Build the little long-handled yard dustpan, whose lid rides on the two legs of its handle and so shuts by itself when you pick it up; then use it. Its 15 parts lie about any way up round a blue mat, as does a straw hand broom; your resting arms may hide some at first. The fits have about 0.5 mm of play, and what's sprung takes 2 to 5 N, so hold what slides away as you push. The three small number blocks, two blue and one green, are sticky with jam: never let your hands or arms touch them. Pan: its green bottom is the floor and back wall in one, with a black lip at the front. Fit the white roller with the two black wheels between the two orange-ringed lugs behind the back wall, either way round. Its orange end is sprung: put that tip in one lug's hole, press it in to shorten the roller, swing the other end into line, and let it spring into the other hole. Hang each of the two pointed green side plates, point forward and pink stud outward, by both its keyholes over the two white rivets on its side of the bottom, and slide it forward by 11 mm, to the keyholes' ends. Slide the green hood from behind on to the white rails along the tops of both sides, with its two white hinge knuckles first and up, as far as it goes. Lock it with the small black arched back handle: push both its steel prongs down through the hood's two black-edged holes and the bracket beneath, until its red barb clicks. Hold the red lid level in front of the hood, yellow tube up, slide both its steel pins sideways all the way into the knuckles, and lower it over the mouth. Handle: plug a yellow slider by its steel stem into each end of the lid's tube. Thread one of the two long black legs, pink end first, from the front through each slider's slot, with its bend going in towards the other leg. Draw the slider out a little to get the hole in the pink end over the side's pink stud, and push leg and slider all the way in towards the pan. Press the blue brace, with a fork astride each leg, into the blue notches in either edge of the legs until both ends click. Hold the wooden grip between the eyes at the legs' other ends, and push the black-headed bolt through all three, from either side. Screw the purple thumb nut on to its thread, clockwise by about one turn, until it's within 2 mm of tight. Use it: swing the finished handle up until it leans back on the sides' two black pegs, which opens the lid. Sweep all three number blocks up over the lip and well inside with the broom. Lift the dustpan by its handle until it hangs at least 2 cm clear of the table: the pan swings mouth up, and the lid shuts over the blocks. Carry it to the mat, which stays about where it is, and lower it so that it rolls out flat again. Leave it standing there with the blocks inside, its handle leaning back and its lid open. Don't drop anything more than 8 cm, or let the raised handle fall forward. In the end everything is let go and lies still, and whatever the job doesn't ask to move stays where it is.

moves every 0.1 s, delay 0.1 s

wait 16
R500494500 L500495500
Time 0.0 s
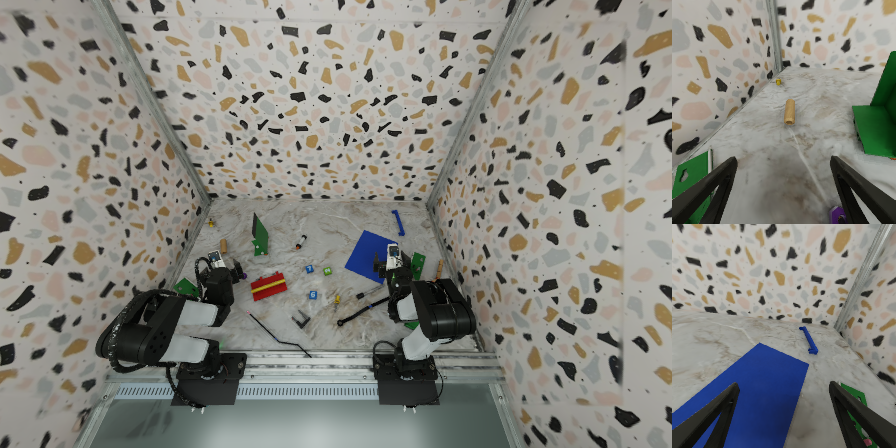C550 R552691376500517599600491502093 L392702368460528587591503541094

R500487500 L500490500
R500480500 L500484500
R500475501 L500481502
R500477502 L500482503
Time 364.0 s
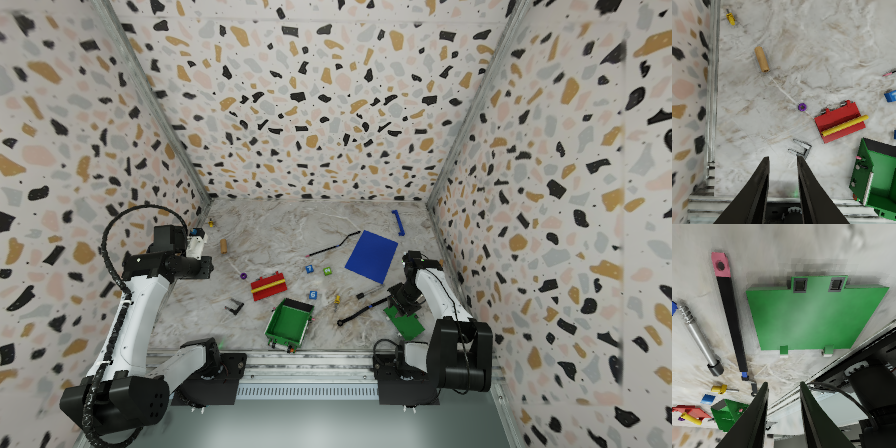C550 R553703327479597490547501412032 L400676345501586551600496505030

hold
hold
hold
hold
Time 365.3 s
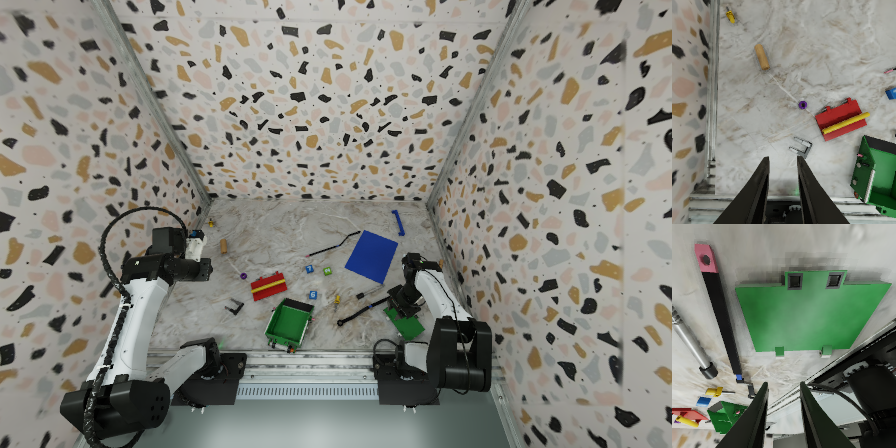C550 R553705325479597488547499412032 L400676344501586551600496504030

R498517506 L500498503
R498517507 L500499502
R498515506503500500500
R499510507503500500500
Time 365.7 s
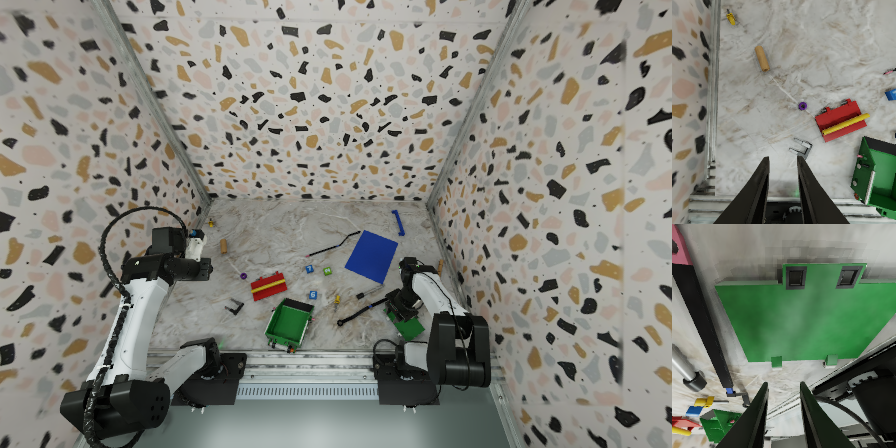C550 R553710324479597486548498412032 L400676345501585552600496504030

R498508507503500500500
R498509507
R498511505
R498511504
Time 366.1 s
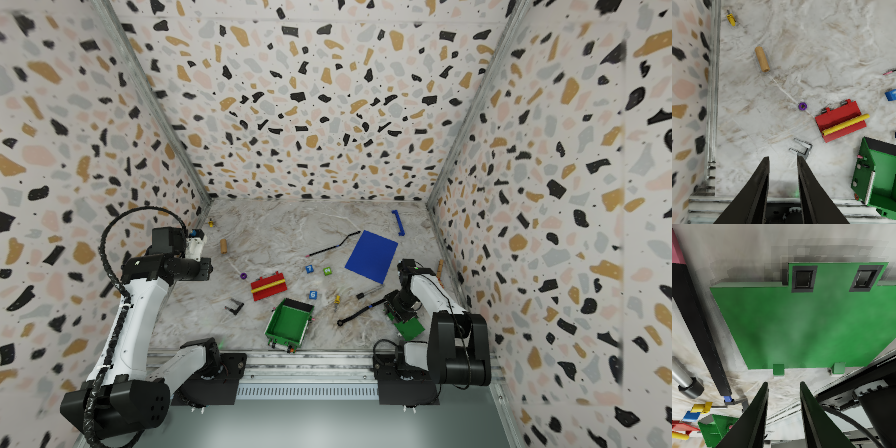C550 R552712325479597488548499413032 L400676345501585552600496504030

R498509505
R499506506
R499504506
R500503505
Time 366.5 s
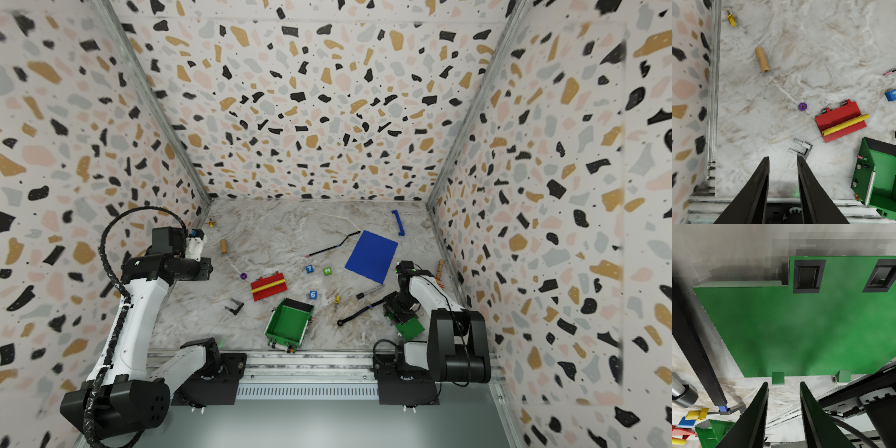C550 R552714324480597488548499412032 L400676345501585552600496504030

R500502504
R499502503
R500502503
R500502503
R500502504
R500502504
R500502504
R500502503
R500502503
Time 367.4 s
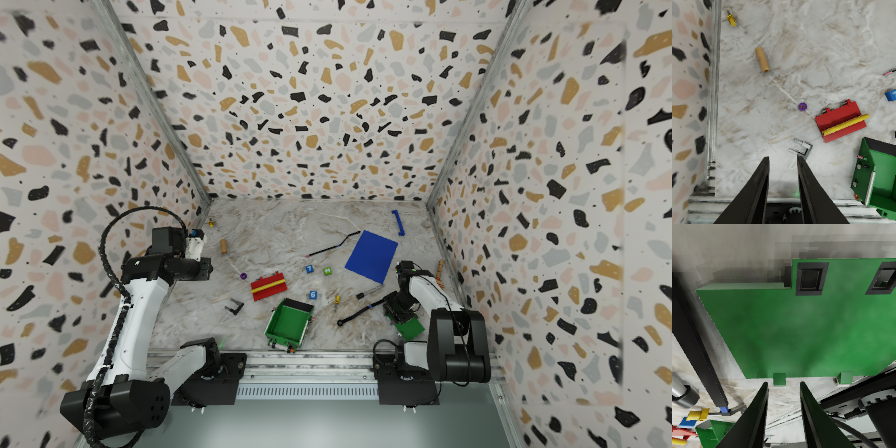C550 R552715325480597488548500412032 L400676345501585552600496504030

R500502503
R499501503
R499501502
R500501502
R500501502
R500501502
R499501502
R499501502
R500501502
R500501502
hold
R500497502
R501492503
R501495503
R500497503
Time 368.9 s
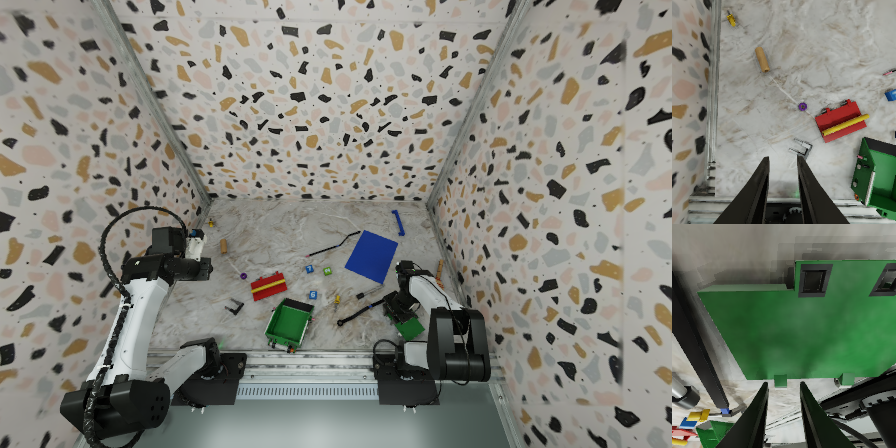C550 R552715325480597488548500412032 L400676345501585552600496504030

R499500503
R499502503
R499502503
R500502502
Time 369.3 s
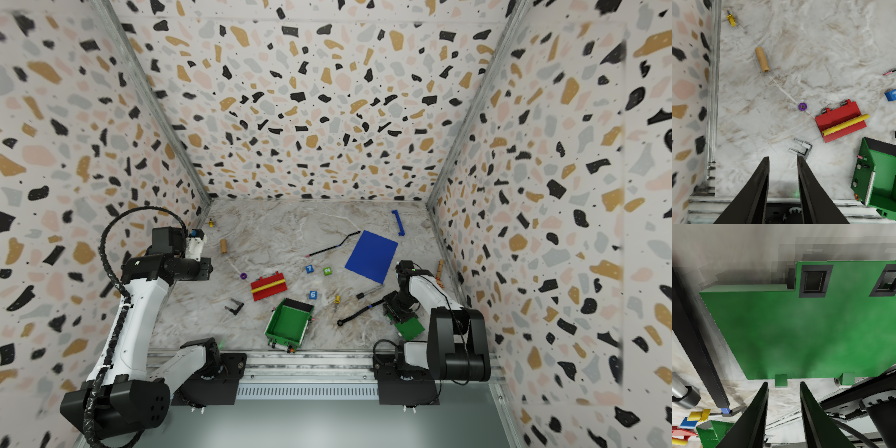C550 R552715325479597488548500412032 L400676345501585552600496504030

hold
hold
hold
R500501501500500500468
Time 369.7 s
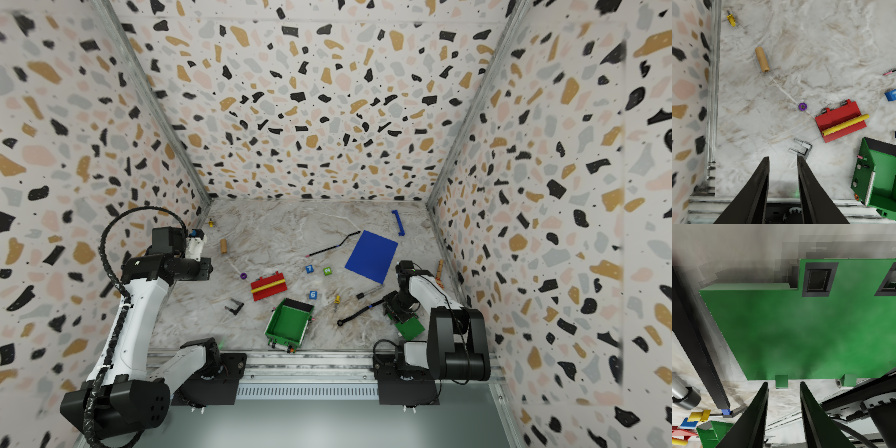C550 R552715325479597489548500412032 L400676345501585552600496504030

R500501501500500500468
R500500500500500500488
R500500500500500500489
R500500500500500500489
hold
R500493500
R500485500
R500478500
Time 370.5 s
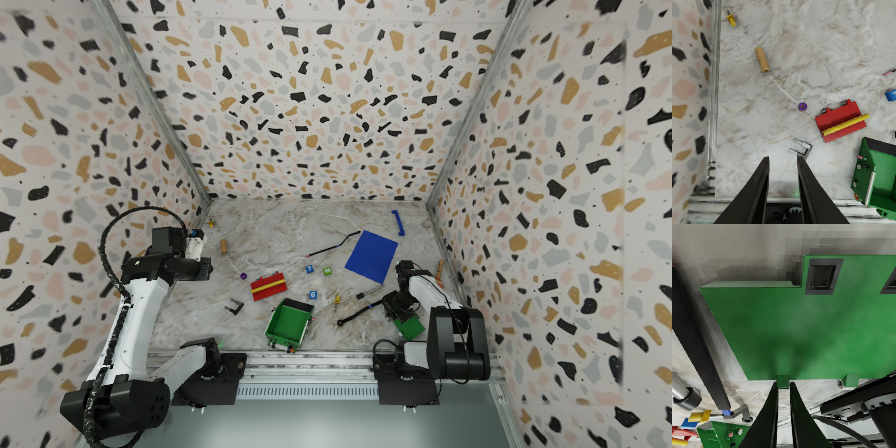C550 R552715325479597489548500412012 L400676345501585552600496504030

R500471501
R497473505502495501490
R495477505503490501490
R492481506503485501490
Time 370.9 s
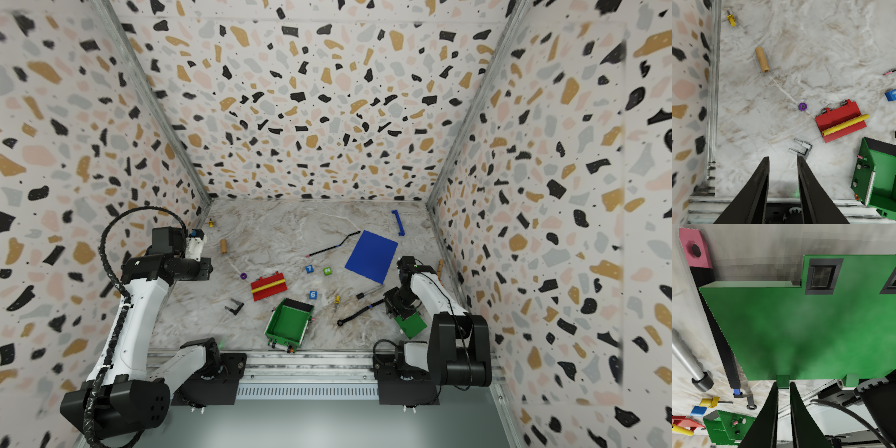C550 R551709327479597490549501413012 L400676345501585552600496504030

R490481508504482502490
R489480511506479502490
R488480511506477502490
R487481511506475502490
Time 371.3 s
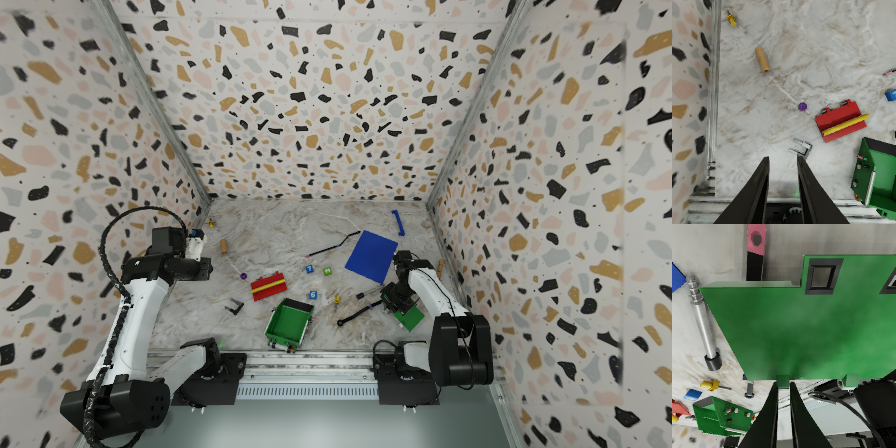C550 R548704329480598491563506423012 L400676345501585552600496504030

R486481512506474502490
R485482512507473502490
R484482512508472502490
R483483512508472502490
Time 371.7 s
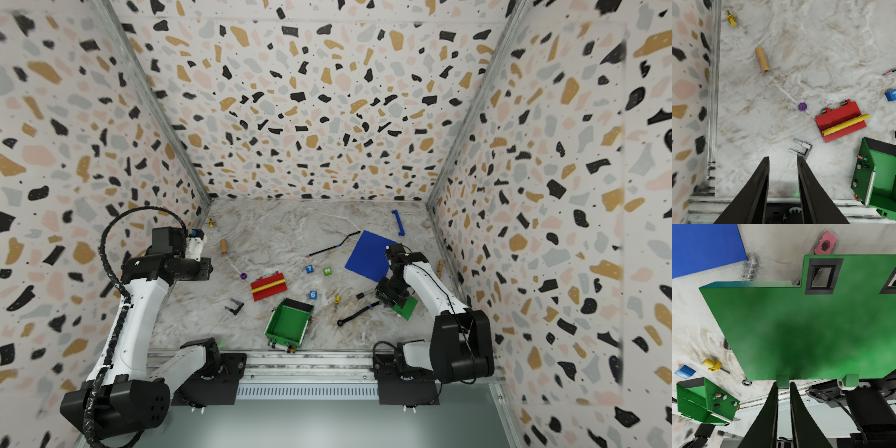C550 R542700331481598491581511442012 L400676345501585552600496504030

R483484512508472502490
R483485513508473502490
R482485512508473502490
R481484512508473502490
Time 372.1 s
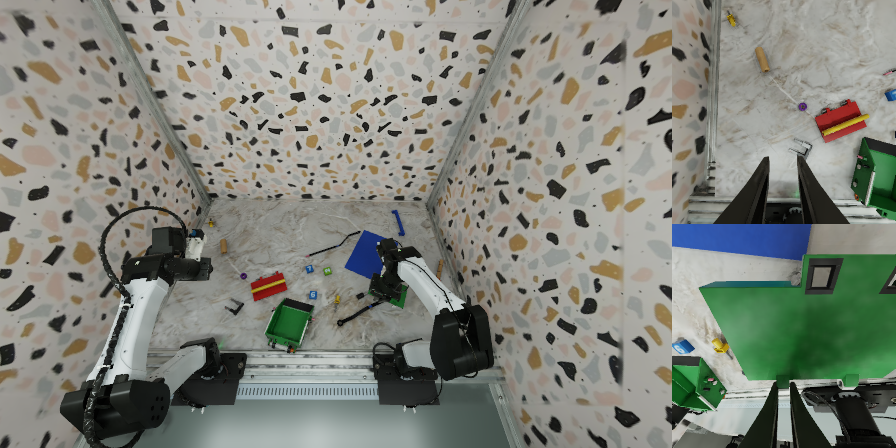C550 R536696333481598492593516466012 L400676345501585552600496504030

R480484511509472502490
R480485511509472502490
R480485510509472502490
R479485510509472502490
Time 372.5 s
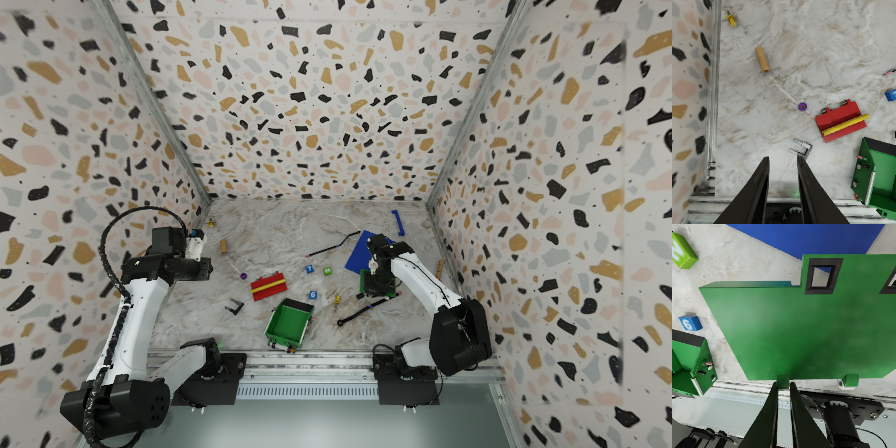C550 R529693333480598493598519493012 L400676345501585552600496504030

R479485510509473502490
R478486509509473502490
R478486508509473502490
R478487507509472501490
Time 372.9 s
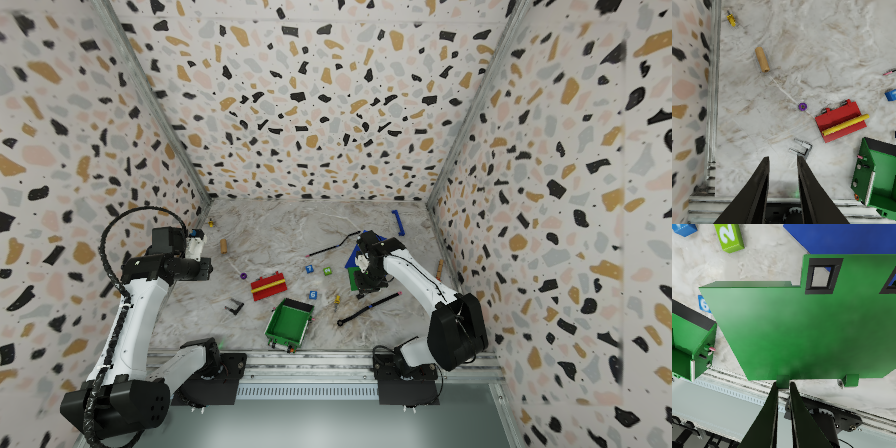C550 R522691333480598494596521520012 L400676345501585552600496504030

R478487506509472501490
R478488506509472501490
R478488505509472501490
R478489504509472500490
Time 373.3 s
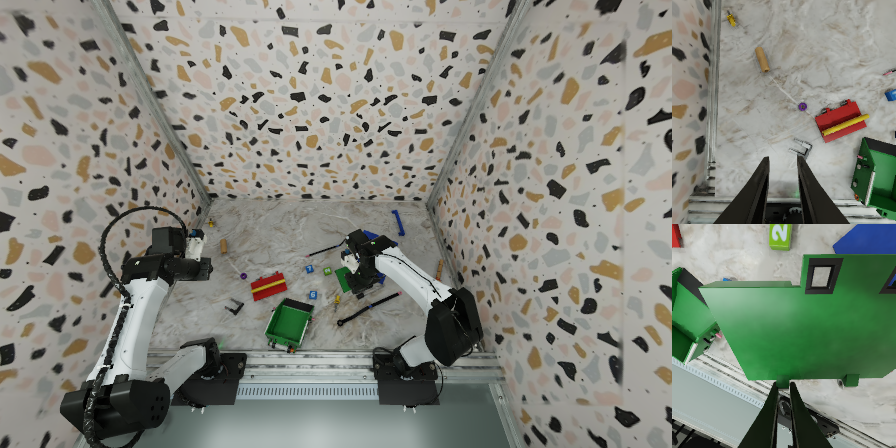C550 R516689331481598493587520546012 L400676345501585552600496504030

R477490504509472500490
R477491503509472500490
R478491502509473500490
R478491501509473500490
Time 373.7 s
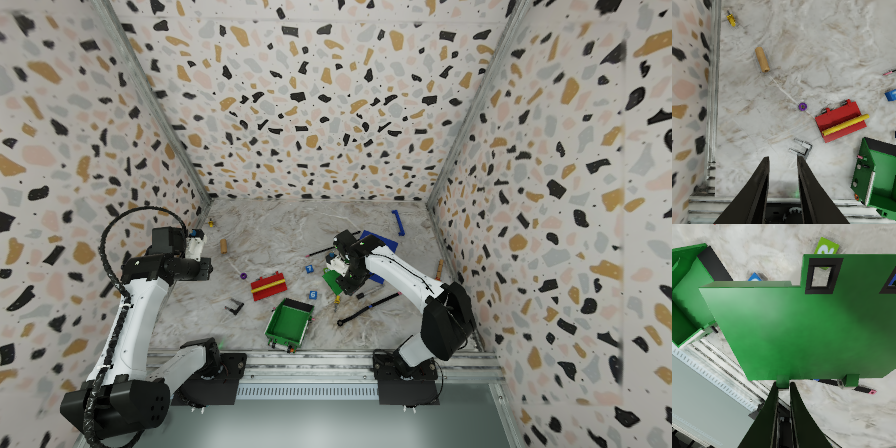C550 R511688330483598494573517566012 L400676345501585552600496504030

R477492501509473500490
R477493501509473499490
R477494500509472499490
R477494500509472499490
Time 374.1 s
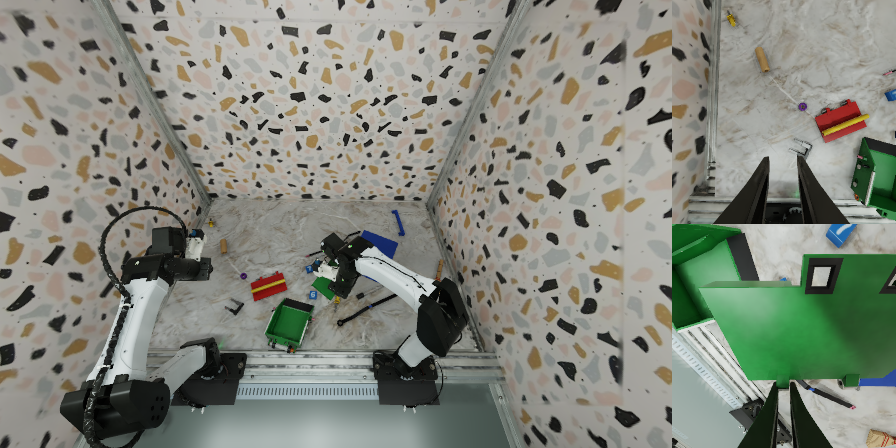C550 R505689326487599494550512586012 L400676345501585552600496504030

R477494499508473499490
R477494498508473499490
R477495497508473498490
R478496496508473498490 L513505506493503496490
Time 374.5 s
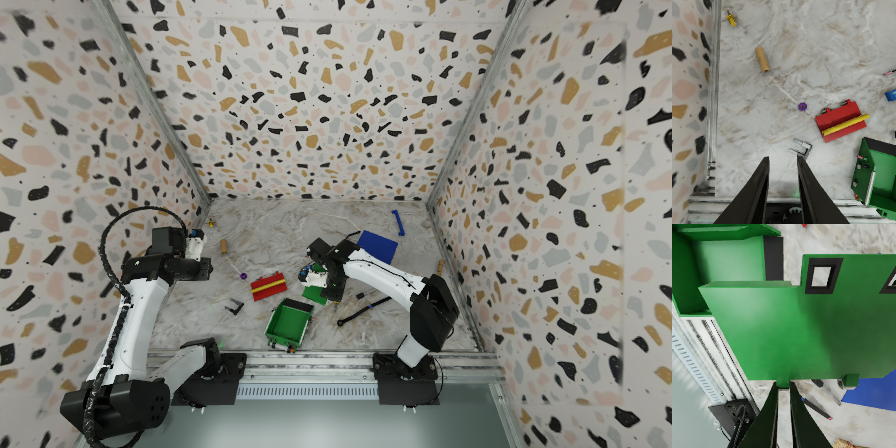C550 R500689323491599496525507597012 L400676345501585552600496504030

R479497495508473498490 L525511511487506493490
R481497495508474497490 L534513513482508492494
R483497496507477498490 L534513512481506493500
R484496498507480498490 L529510507484504494500
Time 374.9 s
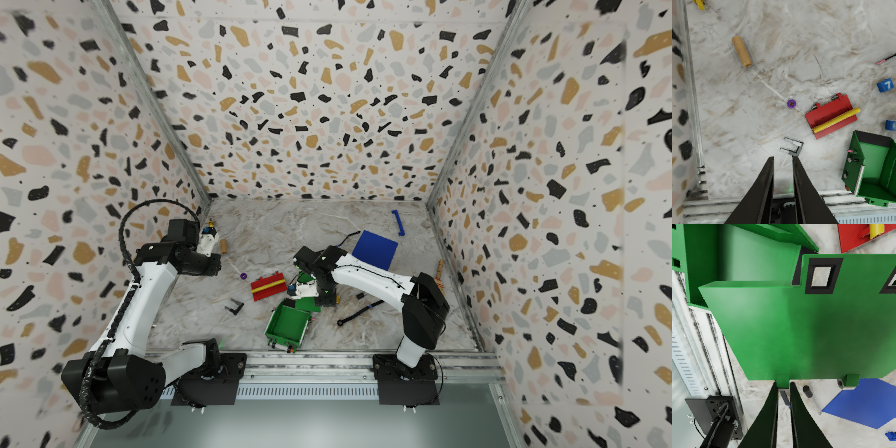C550 R496691319495600498499502600012 L407681348509591540600492497021

R487496500506484499490 L523503502488502496500
R489495501505487500490 L518502499489501497500
R490494501505489500490 L516503498490500498500
R490494501504491500490 L513503497491500498500
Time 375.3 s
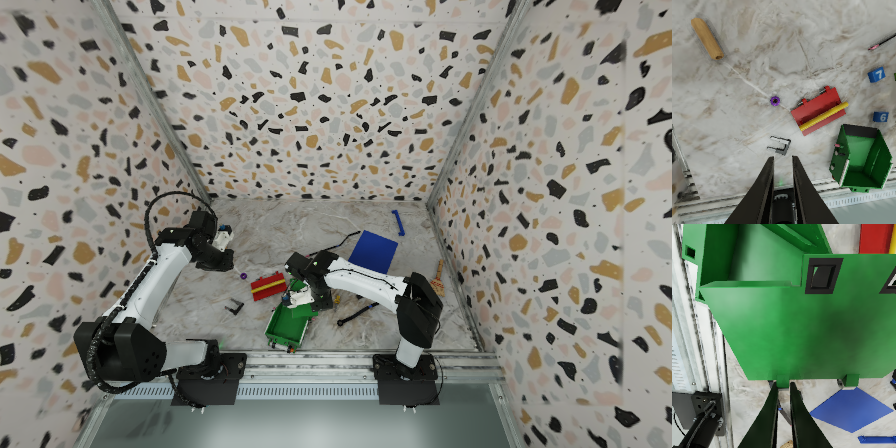C550 R494692317498600500484500599012 L415684350514595528599488493020

R490494502504492501490 L511502497492500498500
R491494502504493501490 L510501498493500499500
R492494502504493501490 L510500498493500499500
R491494501504493501490 L510501498493500499500
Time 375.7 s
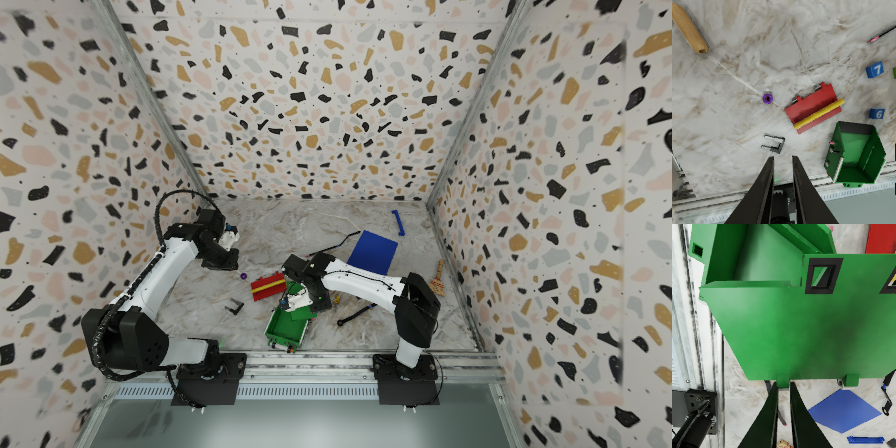C550 R493693317499600501477498597012 L418686350515596522599486493020

R492494502503494501490 L508500498494500499500
R492494503503496501490 L505499497495500499500
R493493504503497501490 L503498496496500499500
R494493504503498502490 L502497496496500500500
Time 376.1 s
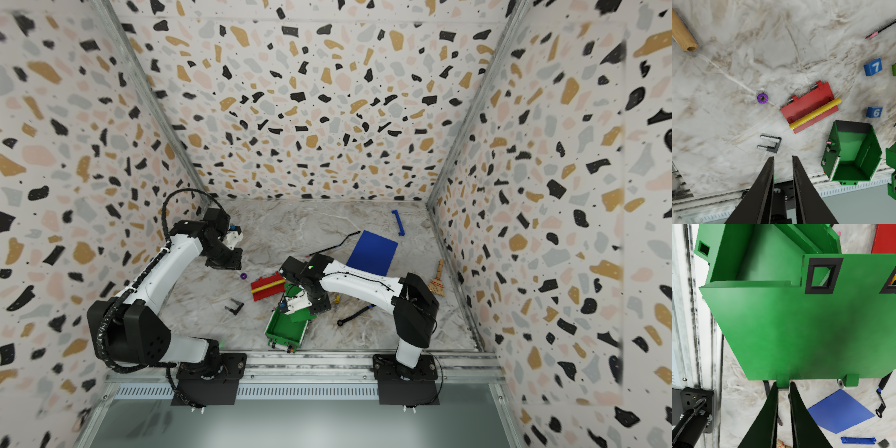C550 R493693316500600502473498596012 L420687350516597519599485493020

R494493504503498502490 L502498497497499500500
R494493504503498502490 L502498497497499500500
R494493503502498502490 L502498497497499500500
R494493503502499502490 L502498497497500500500
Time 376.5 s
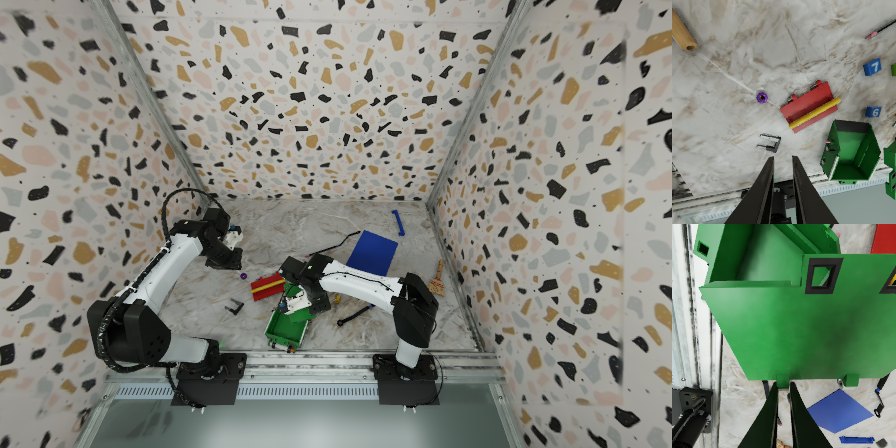C550 R493693316500600502473498596012 L420687350516597519599485493020

R494493503502499502490 L502498497497500500500
R494493504502499502490 L501498497497500500500
R494493504503499502490 L501498497497500500500
R494493504503499502490 L502498497497500500500
R494493504502499502490 L502498497497500500500
R494493503502499502490 L501498497497500500500
R489495499504492501490 L515505497490502500500
R484497495505485499490 L528512497484504500500
R484497494505484499490 L529513497483504500500
R483498493505481498490 L525513493483502501500
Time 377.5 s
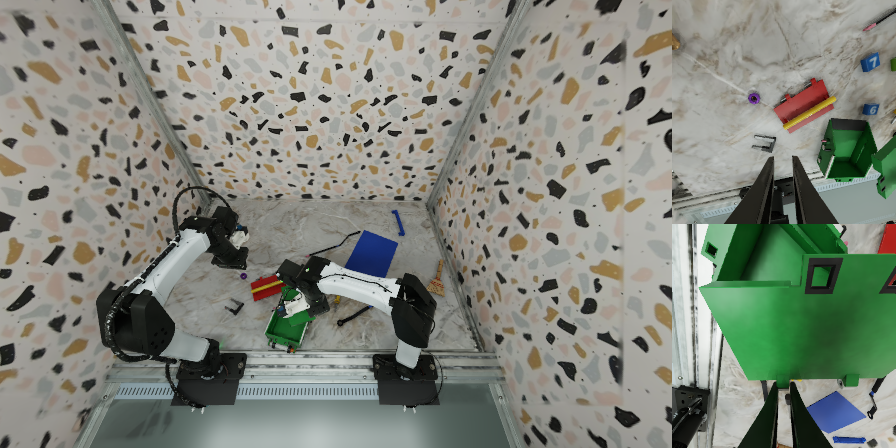C550 R491694315501600504466497594012 L425689350516598511598485490020

R483498493506479498490 L520508490484501502500
R480499490507476497490 L521507489484501503500
R480500488507474496490 L522510487483502503500
R482500489507475497490 L526515484480502505500
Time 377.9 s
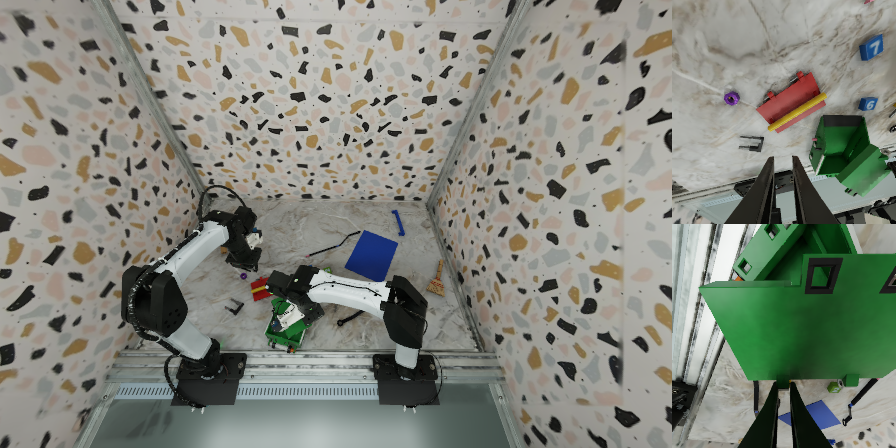C550 R488696311504600507447496585012 L433693350515599498598485488020

R484499490507476497490 L531517482478503507500
R486498494506481498490 L527515482480502507500
R485497494506482498490 L526516479480502508500
R485498493506481498490 L524515475479501510500
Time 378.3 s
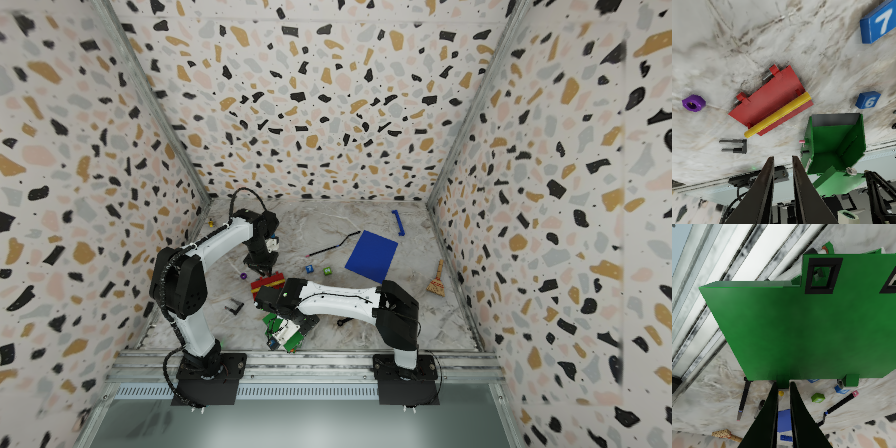C550 R486697307507599511431497572012 L442699348511598484598487484020

R487497494505483498490 L522513476481501510500
R488498492505483497490 L521513474481502511500
R488497493505484498490 L515510474483501511500
R489497493505485498490 L511507477484500511500
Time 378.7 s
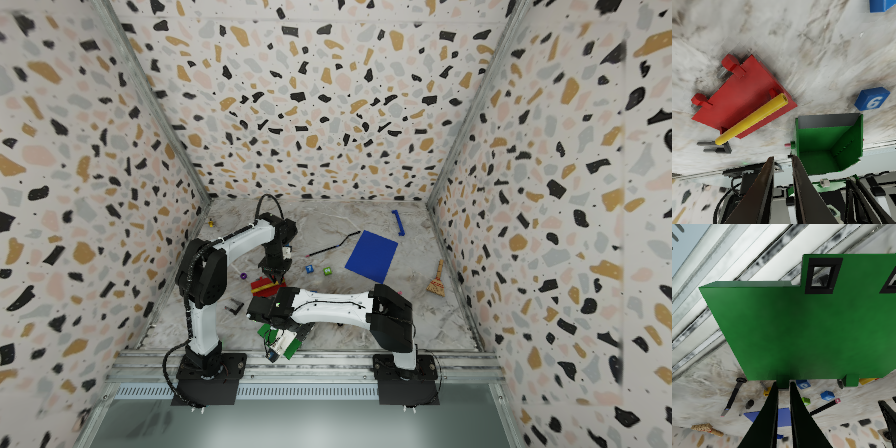C550 R483699304508598515419497558012 L452705343502595470598492480020

R490497493505485498490 L507506477485500511500
R489497494505486498490 L504504478486500510500
R490497495504487498490 L502502479488500510500
R492496497504490499490 L499499481489499509500
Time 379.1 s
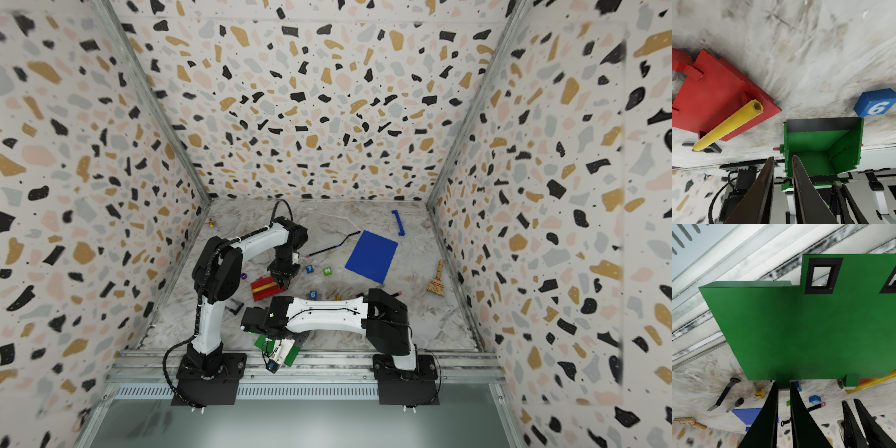C550 R482700301509598519412499548012 L456709340497593463598495479020

R493496498504490499490 L497497484490499507500
R493496497504490499490 L494495486491498507500
R492496497504490499490 L493495486492498506500
R491496496504491499490 L493495486492499506500
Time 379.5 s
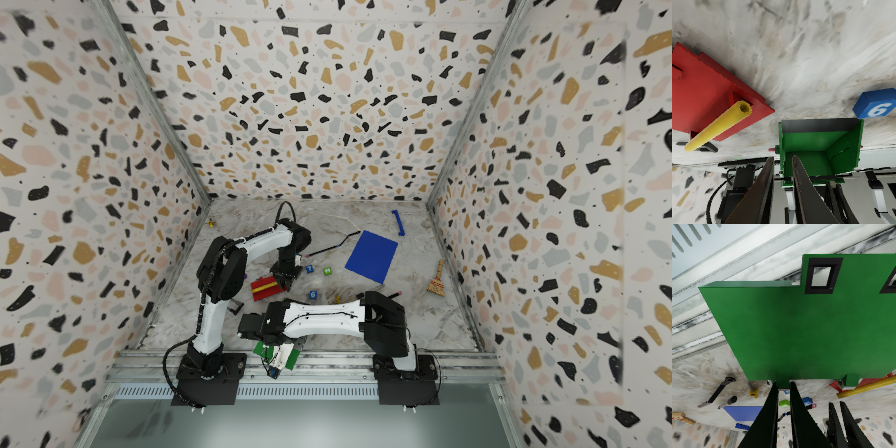C550 R481700300509597521408500538012 L458709338495592461598497479020

R491496497504491499490 L493495486492499506500
R493495499503494499490 L493495487492499506500
R495495501503496500490 L493495486492499506500
R496494503502497500490 L493495486492499506500
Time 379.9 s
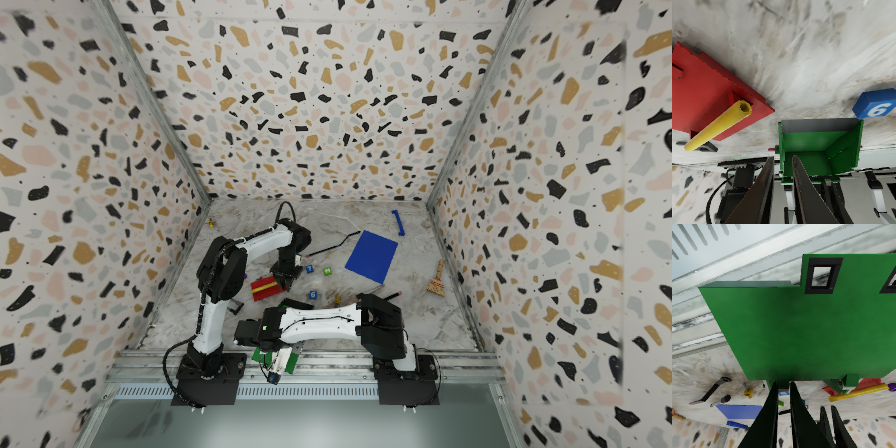C550 R479701298509597523405501532012 L458709338495592461598497479020

R497494503502498500490 L493495486492499506500
R497494503502498500490 L493495486492499506500
R497494503502498500490 L493495486492499506500
R497494503502498500490 L493496488492499506500
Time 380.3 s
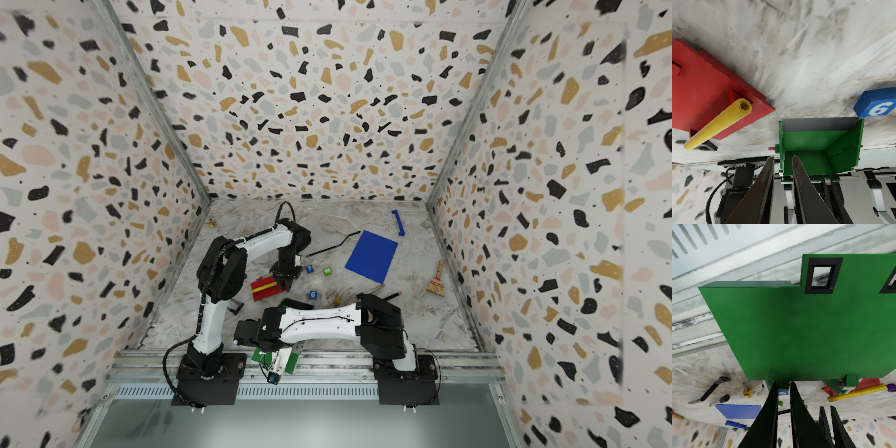C550 R479701298509597523405501532012 L457709338494592461598497479020

R497494503 L494497490494500505500
R497494503 L496497493496500503500
R497494503 L497496494497500502500
R499495502 L497496495497500502500
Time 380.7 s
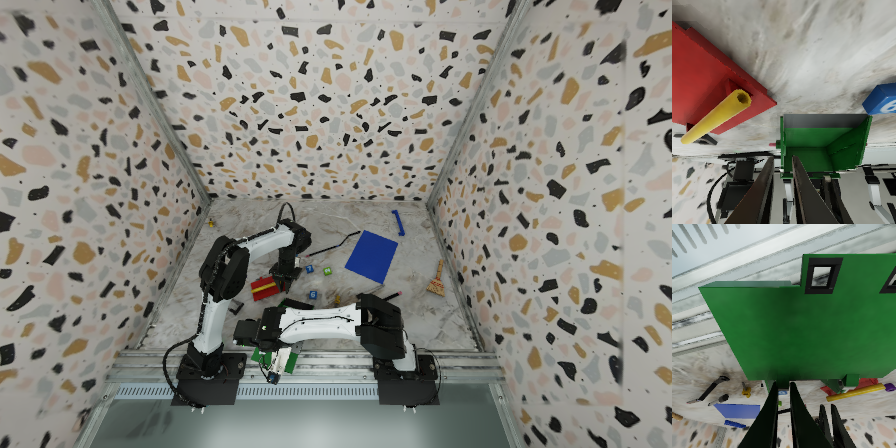C550 R479701298508597523405501531012 L456709336491590457598499480020

R500497502 L497497495498500502500
R501497502 L497497496
R500497502 L497497496
R501497502 L497497496
R500497502 L497497496
R501497502 L497497496
R500497502 L497497496
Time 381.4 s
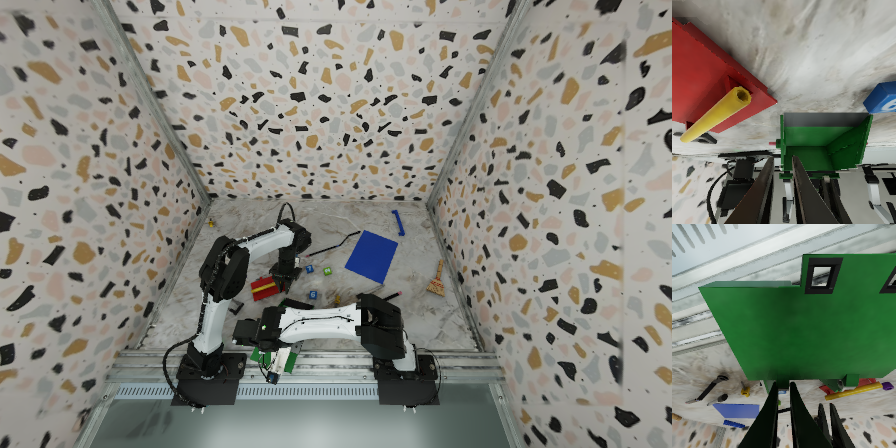C550 R478700299508597523405500531012 L456709335491589456598500480020

R500497502 L498498497
R501497502 L499499498
R500497502 L499499499
R500497502
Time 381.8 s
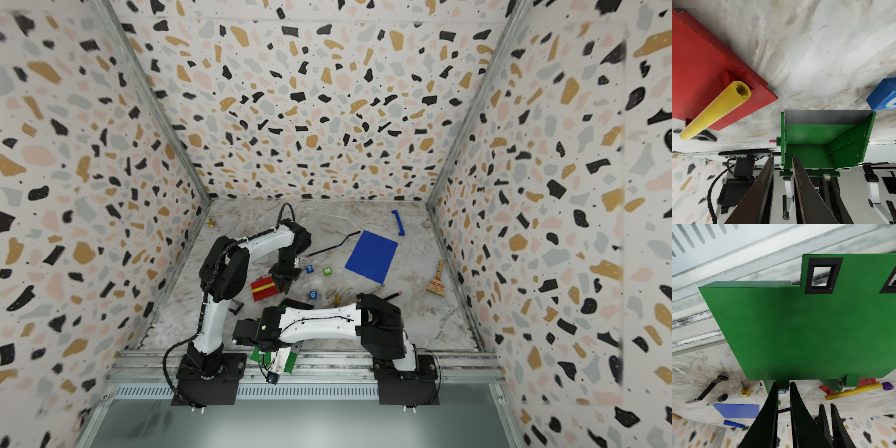C550 R478700299508597523405500531012 L456708335490589455598500480020

R501497502 L498504497
R501497502 L497508494
R500497502 L495512491500501500500
R501497502 L495515490
R501497502 L497514493503501498500
R501497502 L500512496504501497500
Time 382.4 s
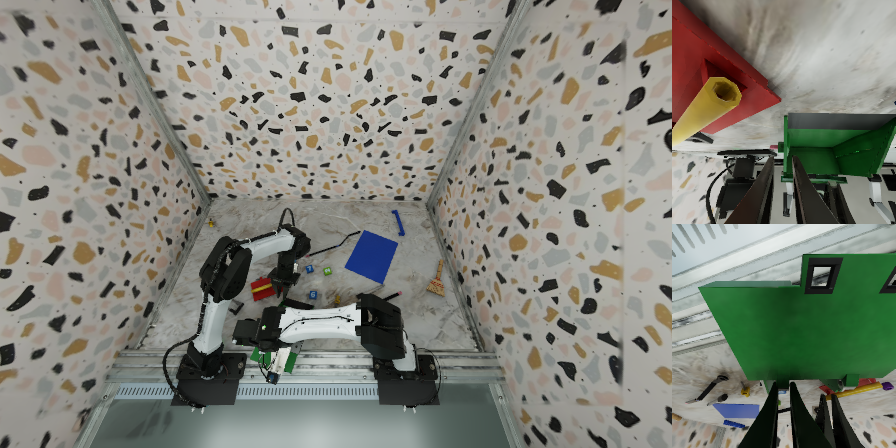C550 R478700299508597523405500531012 L454712331488587452598502479020

R501497502 L501509498505500496500
R501497502 L502504500505500496500
R500497501 L501503500504500497500
R500497501 L502503500504500497500
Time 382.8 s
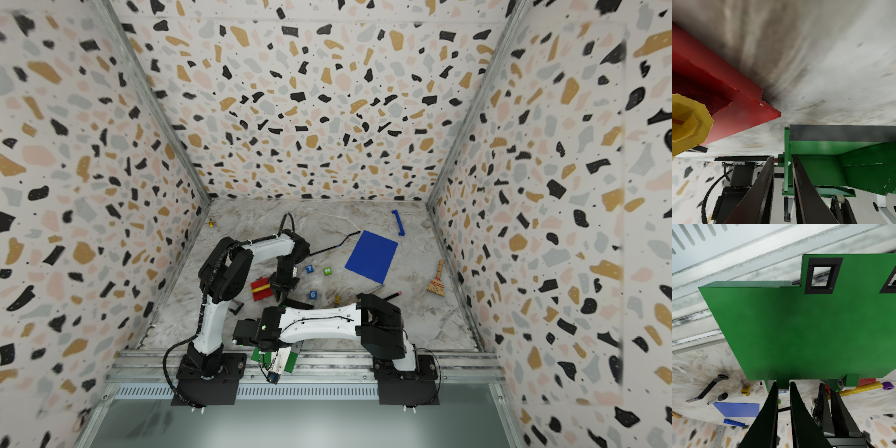C550 R479700299508597524405501530012 L453716329488588453598502479020

L501505498503500498500
L500506497503500498500
L500504497503500498500
L501501499503500497500
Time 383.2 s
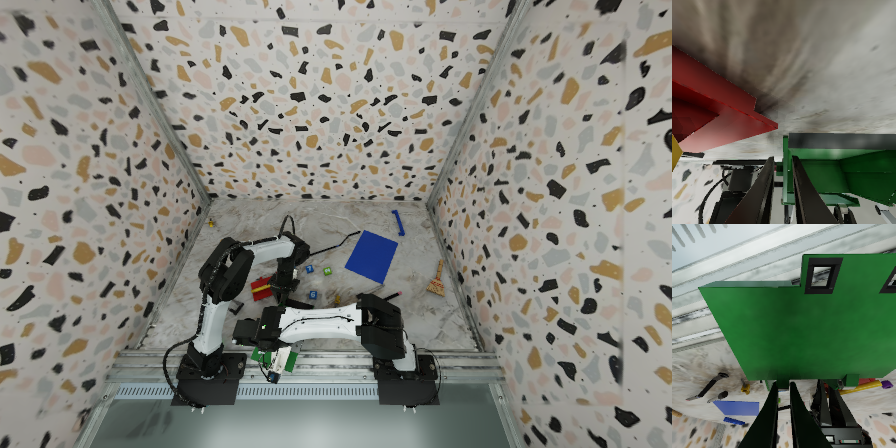C550 R479700299508597524405501530012 L453718329488588453598502478020

L501499501503500497500
L502497501503499497500
L501497501502500498500
L501496500502500498500
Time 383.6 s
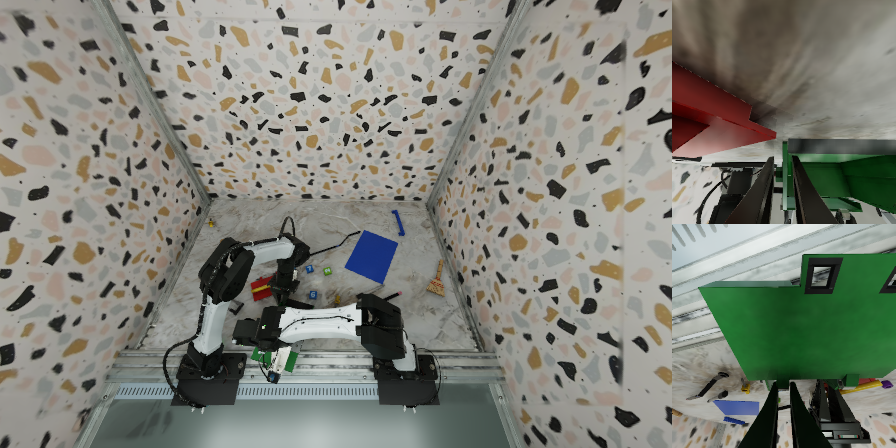C550 R479700299508597525405501530012 L453719328488588454598502478020

L500496500502500498500
L500496500502500498500
L500496500502500498500
L500496500502500498500
L500496500502500498500
L500497501
hold
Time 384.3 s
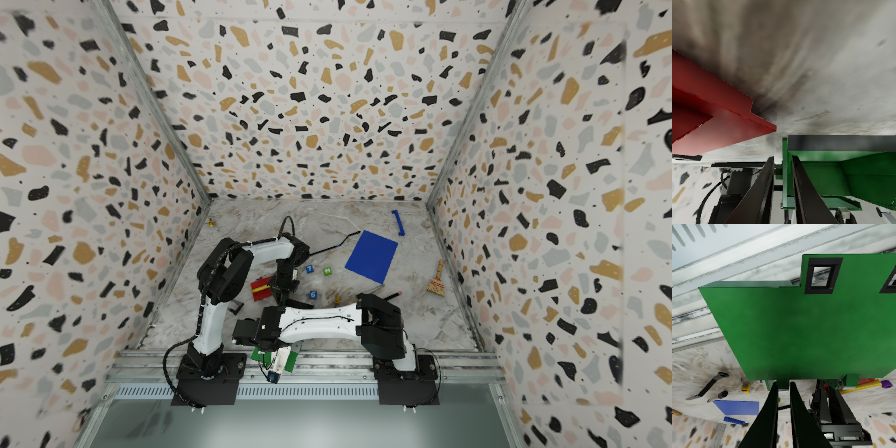C550 R479699299508597525405501530012 L453718328489589455598501479020

hold
hold
hold
L500501500500500499480
L500501500500500500480
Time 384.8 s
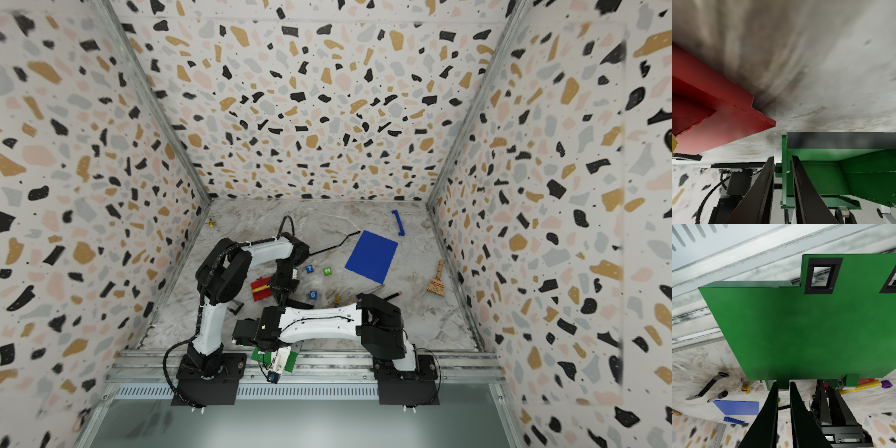C550 R479699299508597525405501530012 L453718329490589455598500479013

L500500500500500500494
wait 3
R499504500
R499507500
R499507500
R499510500
R499513501500499500490
